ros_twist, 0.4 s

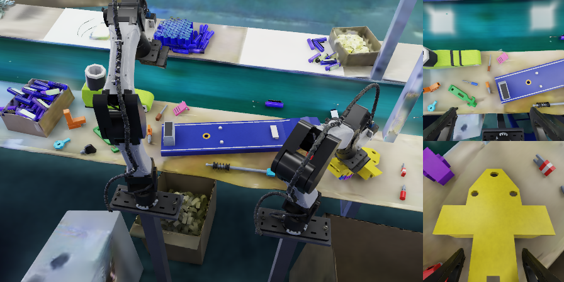R 223 -374 66, 37 -37 -85, -70 -71 0, 73. L 274 259 307, 47 0 -88, -2 -100 -1, 93. Camera -579 -89 970, 66 12 -74, 19 -98 0

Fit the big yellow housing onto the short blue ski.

right_twist: {linear: {x: -0.001, y: -0.002, z: -0.001}, angular: {x: -0.01, y: 0.00, z: 0.00}}
right_gripper: {position: 0.034}
left_twist: {linear: {x: 0.000, y: 0.000, z: 0.000}, angular: {x: 0.00, y: 0.00, z: 0.00}}
left_gripper: {position: 0.093}
